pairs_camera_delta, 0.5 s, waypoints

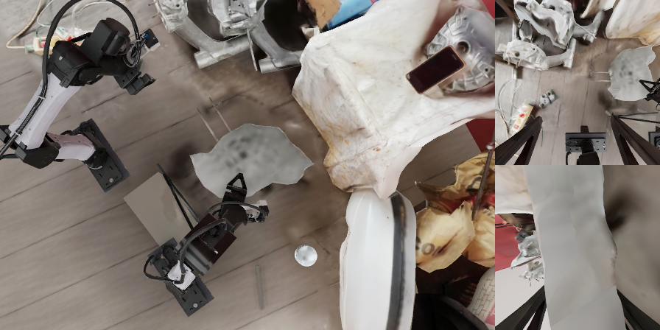R -29 60 1475, 22 -75 63, -17 61 78, 73. L -273 -253 1180, 38 -15 91, 55 83 -10, 92. Camera 1554, 0 -13 -99

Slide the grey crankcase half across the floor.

R: position x=+23 y=-26 z=-31 rotation rx=+4.1 ry=+2.9 rz=-18.2 grip=-41 | L: position x=+0 y=+0 z=+0
